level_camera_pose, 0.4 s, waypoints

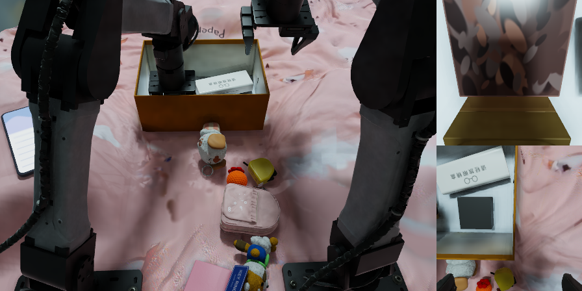R 112 349 524, -4 98 20, 100 3 6, 89. L -91 526 538, 0 100 8, 100 0 5, 56. Camera 677, 2 78 62, 100 -2 0
R528587381496598520600503506089 L477631384500600508600500505056

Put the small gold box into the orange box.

L477630384499600508600500505077
